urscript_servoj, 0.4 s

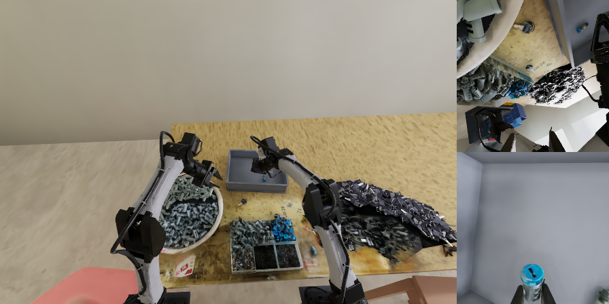R joints 18 140 123 -44 -14 23, 546 -82 67, 36 39 -85, 6 -92 -40, 13. L joints -16 115 116 -78 39 -75, 375 88 229, 0 -65 -76, 81 -45 39, 26. Camera -59 49 896, 66 0 -75, -3 -100 -2
servoj([0.3218, 2.4488, 2.1415, -0.7647, -0.2489, 0.4024]) # right
rq_move(219) # right
servoj([-0.2874, 2.0080, 2.0273, -1.3607, 0.6847, -1.3042]) # left
rq_move(183) # left

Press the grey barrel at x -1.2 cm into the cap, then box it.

servoj([0.3296, 2.4905, 2.1004, -0.7397, -0.2316, 0.4142]) # right
rq_move(233) # right
servoj([-0.2874, 2.0075, 2.0241, -1.3607, 0.6847, -1.3042]) # left
rq_move(186) # left
